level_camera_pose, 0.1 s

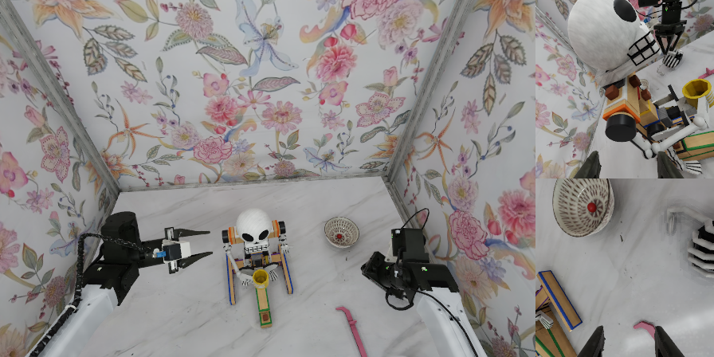R 260 723 342, -15 87 47, 79 39 -47, 39. L -161 584 354, 94 16 29, 14 59 -80, 46. Camera 866, -2 72 70, 100 2 0
R565681335485587547579539453039 L460646338594516529514559420046

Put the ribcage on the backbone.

R579684333514585550583517447039 L459646339594517530515558420047
